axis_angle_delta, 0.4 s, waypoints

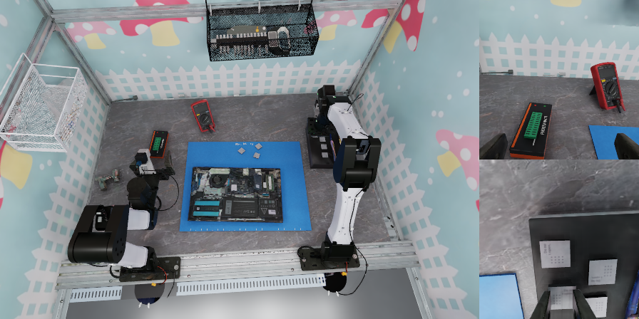R 476 -339 59, 18 -4 -98, -9 -100 2, 21. L 368 284 138, 100 -7 -5, -7 -99 8, 94. Camera -95 10 948, 47 -3 -88, -6 -100 0

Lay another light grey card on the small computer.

right position: 0.1 0.3 0.2; rotation: 0.49 -0.34 0.80 1.4; gripper: 0.0
left position: 0.0 0.0 0.0
